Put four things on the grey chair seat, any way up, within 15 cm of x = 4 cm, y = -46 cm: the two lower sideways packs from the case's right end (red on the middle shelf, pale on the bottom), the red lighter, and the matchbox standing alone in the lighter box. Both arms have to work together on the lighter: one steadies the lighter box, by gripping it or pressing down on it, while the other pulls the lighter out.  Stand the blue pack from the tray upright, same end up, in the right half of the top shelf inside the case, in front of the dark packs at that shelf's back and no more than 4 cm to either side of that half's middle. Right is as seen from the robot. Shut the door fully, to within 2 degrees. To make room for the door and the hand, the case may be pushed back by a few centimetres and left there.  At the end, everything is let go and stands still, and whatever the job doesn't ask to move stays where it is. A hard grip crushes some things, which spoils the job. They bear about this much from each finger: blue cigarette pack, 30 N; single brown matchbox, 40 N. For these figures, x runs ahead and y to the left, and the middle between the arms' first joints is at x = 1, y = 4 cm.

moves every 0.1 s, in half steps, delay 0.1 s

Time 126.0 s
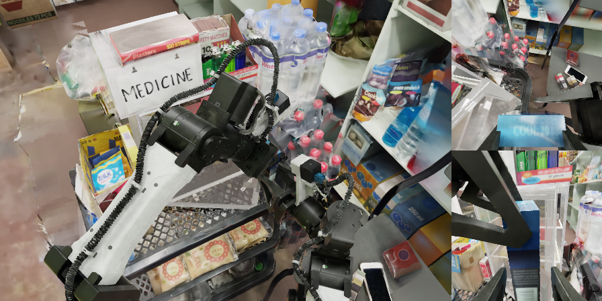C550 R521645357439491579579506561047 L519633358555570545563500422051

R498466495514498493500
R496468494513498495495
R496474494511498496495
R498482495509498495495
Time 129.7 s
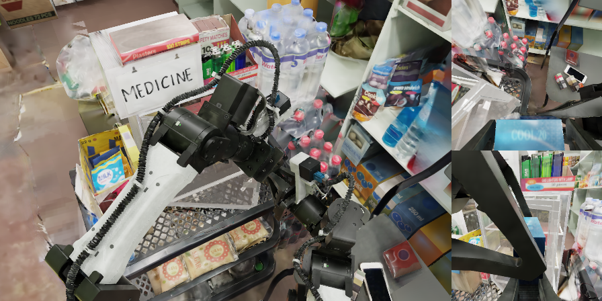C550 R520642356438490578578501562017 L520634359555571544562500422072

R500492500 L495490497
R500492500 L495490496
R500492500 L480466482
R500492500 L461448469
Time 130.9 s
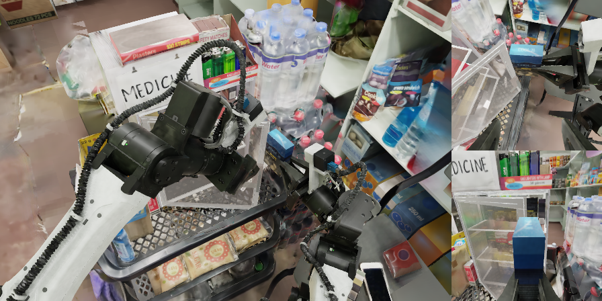C550 R529643364442491581581504558017 L507624346555567550567500426063

R528456535512478497500 L470508528520462489495
R519464544511474496500 L468498527524460487495
R508472554509470495500 L469492525526458486495
R503472550509472495500 L468496521524460487495
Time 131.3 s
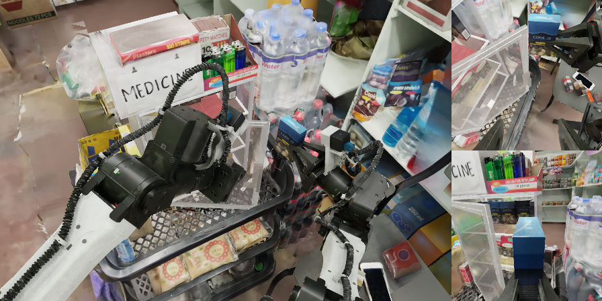C550 R536641373436489576576504565017 L501629347549561562577501437055

R482480553506470496500 L468496523524458487495
R458486553505466498500 L464498525526454486495
R454492547503468499500 L468500523523460489495
R448500546497470501500 L470502526523458489495
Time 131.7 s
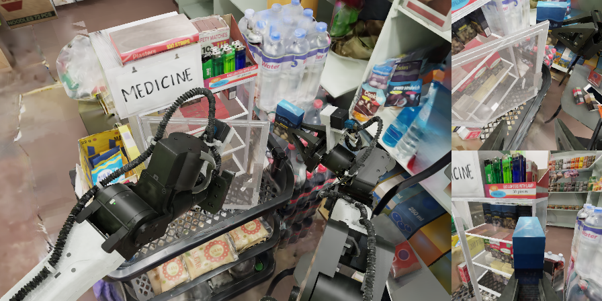C550 R534639384426488566566500575017 L496632346542553574586502449048

R440502545497470501500 L474500532526456488495
R439500542495472502500 L477504531522458490495
R437506541492474503500 L480510535522454490495
R431510539490474502500 L482512540524450491495
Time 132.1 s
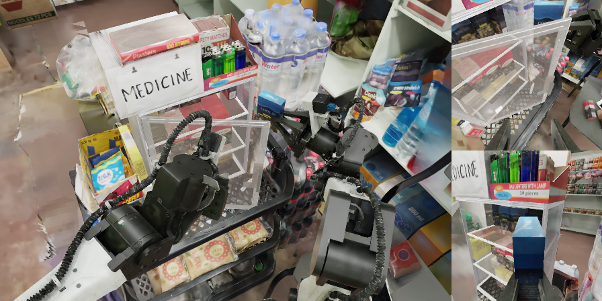C550 R525638391417487554554497584017 L494635348532545583593503463041

R441510532490478502500 L483510536521456492495
R465512524490488502500 L490522546522452495495
R489514515490496502500 L498536556524446496495
R499512513490498502500 L507552561521444498495
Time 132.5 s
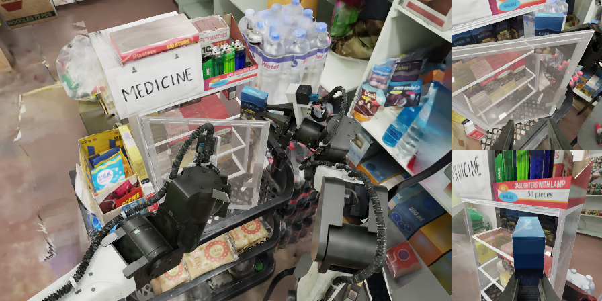C550 R517638394412487545546497589017 L493636351519535592598502479034

R499512513490498502500 L507556556520446500495
R499512513490498502500 L500540548518450499495
R499512511490498502500 L492520532516462499495
R498512508490498502500 L493516525513466500495
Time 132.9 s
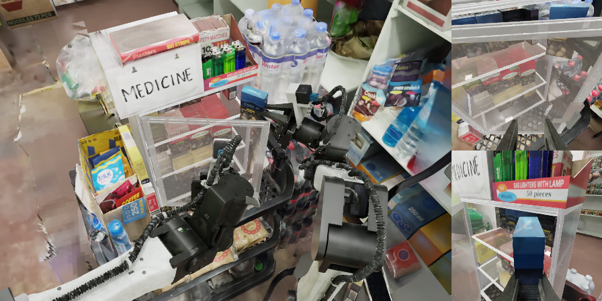C550 R517638395412487545546497589017 L496644359501528596600503498026

R497510505490498502500 L495514524513470500495
R497508503493498501500 L500522524511472501495
R497506501493500501500 L503524523508474502495
R499506502 L502520521508474502495
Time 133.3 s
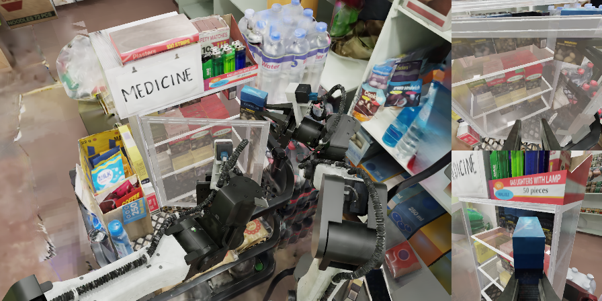C550 R517639395412488545545499589017 L496646361492524597600502508019

L502514519508476502495
L502510519508476502495
L503506517509478500495
R499496497 L501504512506482501495
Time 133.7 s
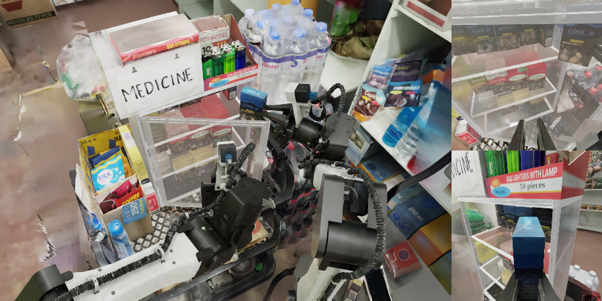C550 R517640396412489545545502589017 L497649363486521597599502514012

R499496497 L500504509504486502495
R499496497 L501504507504488502495
R501496498 L501504507504488502500
R501496498 L501504507503488503500
